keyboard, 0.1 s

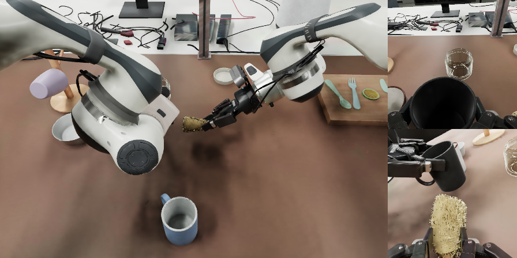R 29 614 549, -84 50 -20, 3 41 91, 40. L -142 566 560, -12 52 85, 99 7 10, 81. Camera 676, -1 76 65, 100 1 0

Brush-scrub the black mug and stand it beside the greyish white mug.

R> a6 f4 w3 i5 q2 j1 x39 L> a1 f6 w1 x40
